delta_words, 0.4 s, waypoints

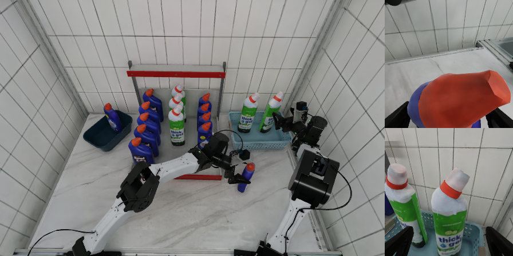R 416 693 679, -30 7 95, 95 0 30, 91. L 225 768 415, 91 34 -24, -26 1 -97, 84. Camera 900, 0 76 65, 100 0 0

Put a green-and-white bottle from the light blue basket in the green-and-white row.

R right 0 tipaway 0 open 1 L right 1 down 1 tipaway 0 close 40
